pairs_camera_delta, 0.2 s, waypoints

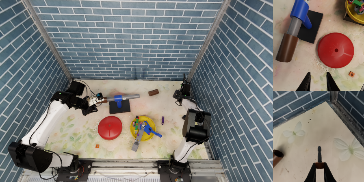R 342 30 989, 17 -11 98, 89 43 -10, 13. L -260 110 775, 37 34 87, 46 74 -49, 26. Camera 899, 2 -62 -78

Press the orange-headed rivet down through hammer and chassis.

R: position x=-38 y=+10 z=-17 rotation rx=+3.6 ry=-5.9 rz=-9.0 grip=-13 | L: position x=+17 y=-2 z=-8 rotation rx=-5.7 ry=+0.6 rz=-9.8 grip=+1
